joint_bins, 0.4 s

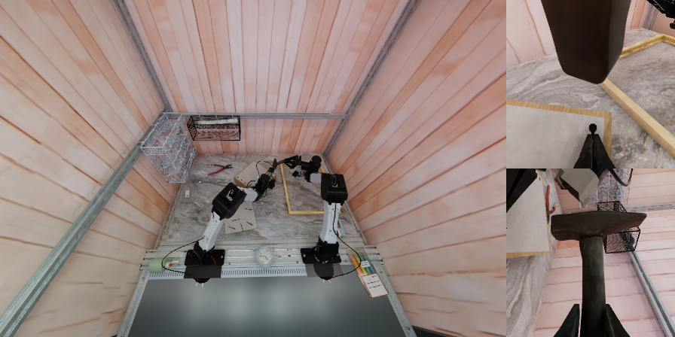R joints -4 133 83 61 -75 -76, 528 -175 171, 31 95 4, 6 -7 100, 21. L joints -41 131 77 35 -9 -3, 474 -85 70, 80 -51 -33, -54 -84 0, 1. Camera -114 66 878, 63 -2 -77, -2 -100 1

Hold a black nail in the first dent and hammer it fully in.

129 126 123 131 129 127 0 128 123 129 120 128 128 36
